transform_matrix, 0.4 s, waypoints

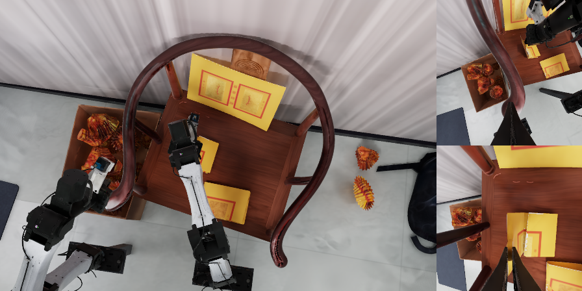R 431 -33 132, 34 16 -92, -12 -97 -21, 9. L 247 146 320, 50 -22 -84, -40 -92 0, 0. Camera 175 -186 1374, 21 3 -98, 14 -99 0
right matrix: 0.932 -0.115 0.343 0.431 -0.180 -0.970 0.164 -0.033 0.314 -0.215 -0.925 0.132; gripper: 0.009
left matrix: 0.768 -0.397 0.502 0.247 -0.331 -0.918 -0.220 0.146 0.549 0.003 -0.836 0.320; gripper: 0.000

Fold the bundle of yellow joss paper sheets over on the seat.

right matrix: 0.936 -0.099 0.336 0.425 -0.157 -0.976 0.151 -0.088 0.313 -0.195 -0.930 0.175; gripper: 0.000
left matrix: 0.768 -0.397 0.503 0.247 -0.331 -0.918 -0.220 0.146 0.549 0.003 -0.836 0.320
